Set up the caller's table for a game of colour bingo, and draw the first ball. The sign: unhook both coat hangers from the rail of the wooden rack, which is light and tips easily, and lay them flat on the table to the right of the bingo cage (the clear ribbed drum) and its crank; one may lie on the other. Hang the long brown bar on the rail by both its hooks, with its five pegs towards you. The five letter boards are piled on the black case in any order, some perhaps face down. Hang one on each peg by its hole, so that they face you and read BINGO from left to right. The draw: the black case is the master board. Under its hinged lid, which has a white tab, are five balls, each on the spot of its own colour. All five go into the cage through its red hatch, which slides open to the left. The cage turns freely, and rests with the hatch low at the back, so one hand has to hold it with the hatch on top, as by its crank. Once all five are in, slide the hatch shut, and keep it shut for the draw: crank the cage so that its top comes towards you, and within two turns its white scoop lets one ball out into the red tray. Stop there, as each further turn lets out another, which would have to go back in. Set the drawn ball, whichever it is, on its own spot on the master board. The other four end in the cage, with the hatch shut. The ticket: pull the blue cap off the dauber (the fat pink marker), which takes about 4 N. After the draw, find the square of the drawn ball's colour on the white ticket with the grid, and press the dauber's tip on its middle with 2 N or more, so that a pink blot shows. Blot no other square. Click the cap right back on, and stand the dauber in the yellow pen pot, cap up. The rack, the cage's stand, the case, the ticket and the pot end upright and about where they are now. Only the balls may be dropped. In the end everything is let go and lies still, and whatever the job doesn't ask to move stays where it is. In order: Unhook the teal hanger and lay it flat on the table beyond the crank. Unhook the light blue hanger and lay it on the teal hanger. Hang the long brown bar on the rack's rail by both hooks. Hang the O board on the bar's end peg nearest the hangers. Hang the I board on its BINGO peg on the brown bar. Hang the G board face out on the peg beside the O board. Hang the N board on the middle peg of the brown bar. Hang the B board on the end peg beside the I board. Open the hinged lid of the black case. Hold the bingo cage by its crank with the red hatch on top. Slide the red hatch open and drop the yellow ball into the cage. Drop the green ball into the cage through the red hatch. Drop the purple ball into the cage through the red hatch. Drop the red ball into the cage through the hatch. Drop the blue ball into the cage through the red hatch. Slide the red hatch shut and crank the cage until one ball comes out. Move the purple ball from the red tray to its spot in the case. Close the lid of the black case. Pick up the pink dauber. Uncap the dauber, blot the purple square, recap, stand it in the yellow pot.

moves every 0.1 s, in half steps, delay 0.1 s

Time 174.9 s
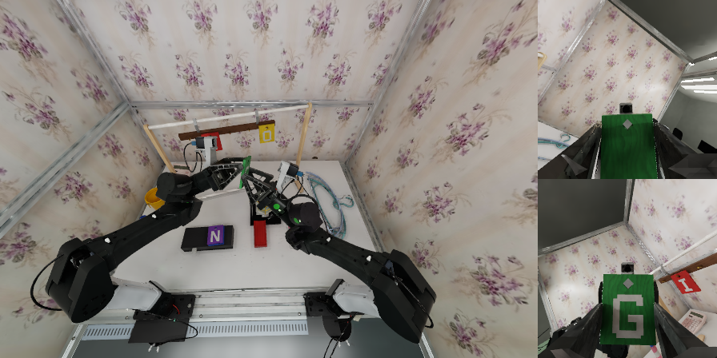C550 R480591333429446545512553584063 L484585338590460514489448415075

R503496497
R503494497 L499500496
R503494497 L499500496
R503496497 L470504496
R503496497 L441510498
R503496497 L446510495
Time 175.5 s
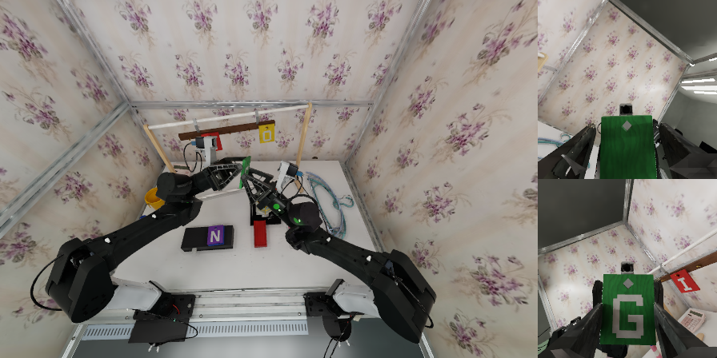C550 R480592333428447545513554583063 L483585338590460514490447416082

R503496497 L439514491500500506500
R501496499 L442518482500500508500
R502506518504514493490 L443532478495496517500
R499516538507528484490 L447542482489490523500
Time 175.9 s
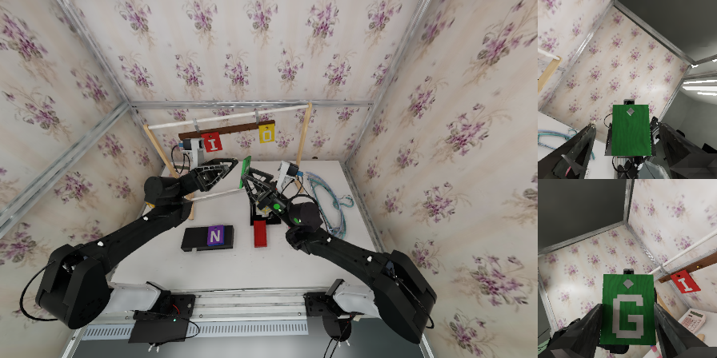C550 R480591333429446545513553584063 L473587339591462518494446416082

R498526557508540477490 L464556485483486531500
R497532569507546473490 L474572489478482537500
R495540579507550470490 L479586499472478543500
R493546585505552469490 L480600506467476546500
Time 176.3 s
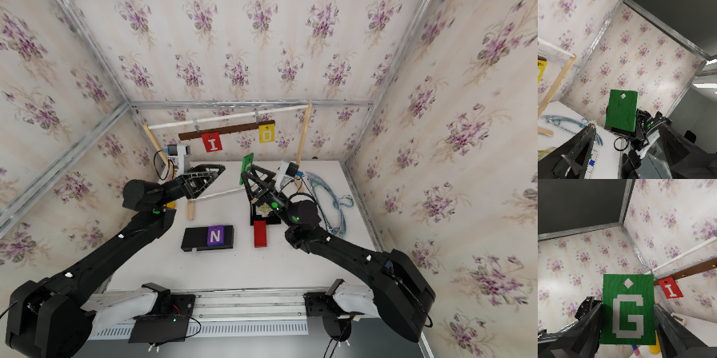C550 R481593338432449553530546583063 L466590334592473527507444418082

R493548585505554469490 L479610510464474546500
R496546585507554467490 L476610513464470546500
R498542582507554467490 L475604512467468546500
R501540579507554467490 L470594507470468546500
